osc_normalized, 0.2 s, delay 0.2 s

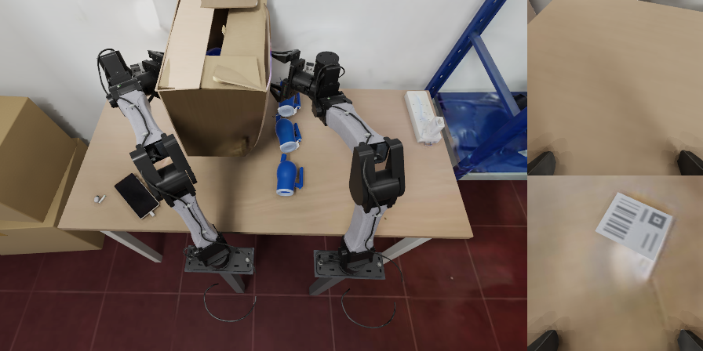R 491 57 312, 54 84 -9, -32 11 -94, 92. L 485 335 306, 78 -56 -28, 33 -1 94, 92. Camera -178 43 922, 46 3 -89, 4 -100 -1

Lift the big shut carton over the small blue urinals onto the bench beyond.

[-0.067, -0.138, 0.066, -0.003, -0.039, 0.000, -1.00, -0.044, -0.301, 0.082, -0.029, -0.036, -0.117, -1.00]
